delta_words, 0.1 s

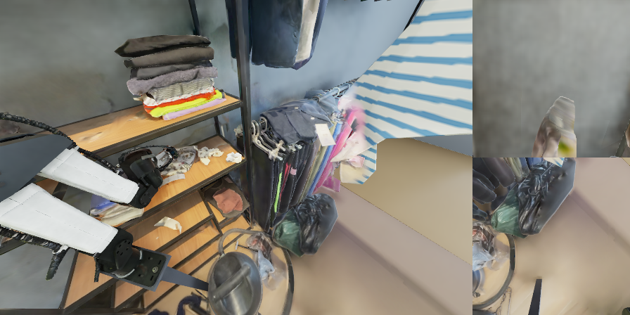R 517 169 170, 10 88 46, 98 -1 -21, 94. L -421 329 421, -59 4 81, 12 99 4, 20. Camera 768, -7 67 74, 99 11 0

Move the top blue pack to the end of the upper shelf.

R right 0 tipaway 0 open 1 L right 36 up 13 tipaway 8 cw 10 tipright 8 close 7
